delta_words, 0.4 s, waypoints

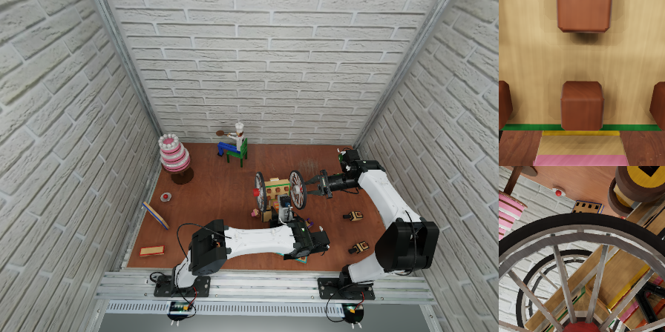R 215 650 404, -90 44 5, 15 40 -90, 28. L 113 690 341, -18 37 91, 98 4 18, 31. Camera 889, 1 79 62, 100 -1 0

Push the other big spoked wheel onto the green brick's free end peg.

R left 7 up 7 near 1 tipnear 1 cw 1 tipleft 2 close 28 L close 31
